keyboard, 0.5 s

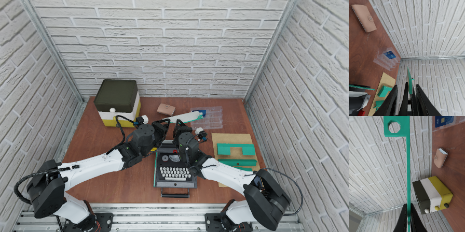R 29 653 489, -17 9 98, -22 97 -13, 4. L -25 645 475, 49 23 84, 23 -96 13, 32. Camera 905, 1 78 63, 100 -1 0

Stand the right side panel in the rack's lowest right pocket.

R> x4 L> d1 w1 x1
